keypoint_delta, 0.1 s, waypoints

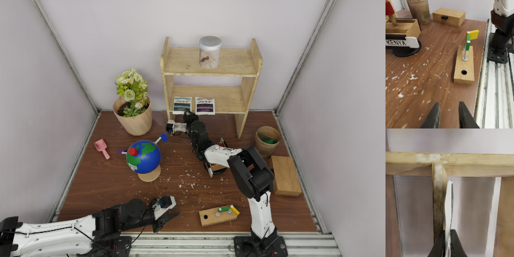R -29 662 650, -27 2 96, -1 -100 1, 5. L -68 763 226, 85 43 31, 34 1 -94, 25. Camera 883, 0 77 64, 100 0 0

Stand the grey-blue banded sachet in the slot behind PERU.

R498497494500489500500499500 L499499500502500496499500505
